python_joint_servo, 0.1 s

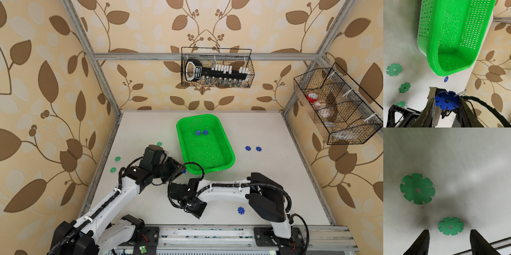R joints 74 118 83 -54 0 105, 106 59 19, -1 1 -100, -51 -86 -1, 50. L joints -24 61 40 -25 30 -66, 236 109 161, 34 -70 -62, 34 -53 78, 31. Camera -114 63 882, 64 0 -77, 0 -100 0
right.servo_j([1.288, 2.054, 1.441, -0.950, 0.000, 1.827])
right.gripper.move(0.050)
left.servo_j([-0.416, 1.057, 0.694, -0.434, 0.528, -1.159])
left.gripper.move(0.031)

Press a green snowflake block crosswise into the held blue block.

right.servo_j([1.287, 2.054, 1.436, -0.949, 0.004, 1.826])
left.servo_j([-0.416, 1.058, 0.694, -0.434, 0.528, -1.159])
left.gripper.move(0.020)
